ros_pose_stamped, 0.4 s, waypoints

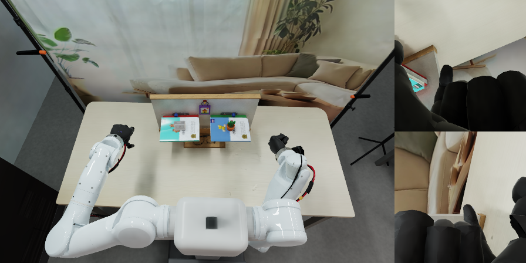R 418 -367 273, 42 -61 -67, -83 -56 -1, 58, tips -23 -117 200, -19 -186 197, -20 -127 109, -5 -129 101, 11 -124 92. L 420 384 272, 12 -24 -96, 94 34 3, 49, tips -35 105 193, -33 163 189, -34 122 110, -15 126 104, -3 128 97. Camera -146 24 1277, 52 2 -85, 1 -100 -2
right_pose: {position: {x: 0.4184, y: -0.3672, z: 0.2726}, orientation: {x: 0.807, y: -0.431, z: 0.358, w: 0.186}}
right_gripper: {position: 0.0580}
right_thumb: {thumb_x: -0.0227, thumb_y: -0.1170, thumb_z: 0.2005}
right_index: {index_x: -0.0186, index_y: -0.1865, index_z: 0.1969}
right_middle: {middle_x: -0.0198, middle_y: -0.1271, middle_z: 0.1094}
right_ring: {ring_x: -0.0049, ring_y: -0.1290, ring_z: 0.1009}
right_little: {little_x: 0.0110, little_y: -0.1242, little_z: 0.0923}
left_pose: {position: {x: 0.4197, y: 0.3842, z: 0.2717}, orientation: {x: 0.573, y: 0.809, z: -0.063, w: 0.118}}
left_gripper: {position: 0.0493}
left_thumb: {thumb_x: -0.0354, thumb_y: 0.1050, thumb_z: 0.1927}
left_index: {index_x: -0.0334, index_y: 0.1633, index_z: 0.1894}
left_middle: {middle_x: -0.0336, middle_y: 0.1224, middle_z: 0.1099}
left_ring: {ring_x: -0.0148, ring_y: 0.1259, ring_z: 0.1043}
left_little: {little_x: -0.0030, little_y: 0.1284, little_z: 0.0972}

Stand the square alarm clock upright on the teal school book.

right_pose: {position: {x: 0.4186, y: -0.3672, z: 0.2727}, orientation: {x: 0.807, y: -0.431, z: 0.358, w: 0.186}}
right_gripper: {position: 0.0607}
right_thumb: {thumb_x: -0.0226, thumb_y: -0.1170, thumb_z: 0.2004}
left_pose: {position: {x: 0.4163, y: 0.3920, z: 0.2712}, orientation: {x: 0.566, y: 0.814, z: -0.061, w: 0.118}}
left_gripper: {position: 0.0529}
left_thumb: {thumb_x: -0.0346, thumb_y: 0.1059, thumb_z: 0.1926}
left_index: {index_x: -0.0328, index_y: 0.1627, index_z: 0.1891}
left_little: {little_x: -0.0029, little_y: 0.1284, little_z: 0.0972}
